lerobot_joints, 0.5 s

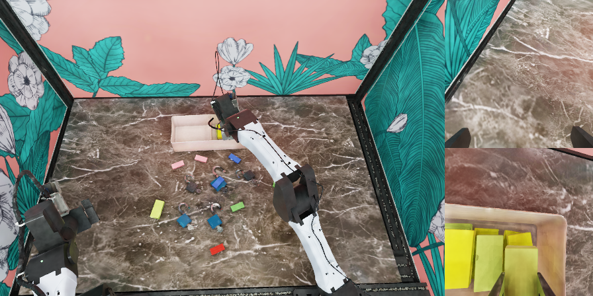R joints 30 149 139 -55 24 17, 555 -76 65, 54 -17 -82, 4 -97 23, 28. L joints 21 46 30 -26 1 0, 247 411 138, 68 31 -67, 41 -91 0, 91. Camera -10 3 920, 49 -2 -87, -3 -100 0
{"right_j1.pos": 30.2, "right_j2.pos": 149.1, "right_j3.pos": 139.5, "right_j4.pos": -55.1, "right_j5.pos": 24.2, "right_j6.pos": 16.9, "right_grip.pos": 31, "left_j1.pos": 20.7, "left_j2.pos": 45.7, "left_j3.pos": 30.1, "left_j4.pos": -26.0, "left_j5.pos": 0.6, "left_j6.pos": -0.3, "left_grip.pos": 100}

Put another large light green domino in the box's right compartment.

{"right_j1.pos": 30.1, "right_j2.pos": 149.0, "right_j3.pos": 139.3, "right_j4.pos": -52.6, "right_j5.pos": 24.6, "right_j6.pos": 17.7, "right_grip.pos": 17, "left_j1.pos": 20.7, "left_j2.pos": 45.7, "left_j3.pos": 30.1, "left_j4.pos": -26.0, "left_j5.pos": 0.6, "left_j6.pos": -0.3, "left_grip.pos": 100}
